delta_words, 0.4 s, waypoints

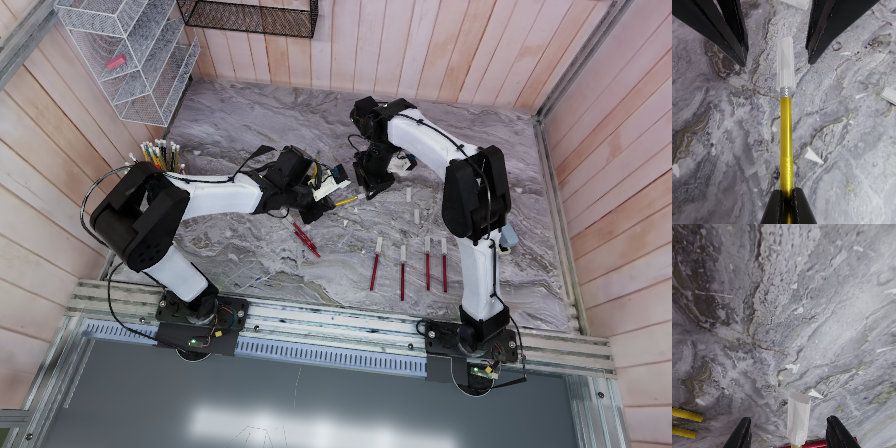R 95 769 514, -14 99 -6, 37 -1 -93, 39. L 4 778 470, 64 73 26, 38 1 -93, 7. Camera 850, 2 88 47, 100 -2 0

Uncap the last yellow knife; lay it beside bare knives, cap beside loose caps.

R down 1 near 1 tipaway 0 close 1 L right 0 tipaway 0 close 7
